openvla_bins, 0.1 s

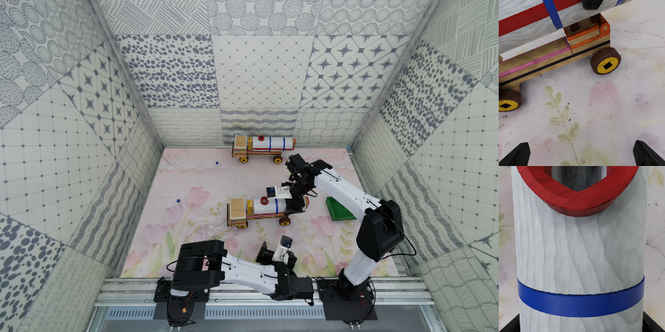R 146 159 839, -34 62 71, -7 -77 64, 76. L 100 316 776, 7 -32 94, 95 30 3, 86. Camera 894, 0 -63 -78

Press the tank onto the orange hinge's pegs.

128 129 129 128 128 128 100 128 128 128 128 128 128 255
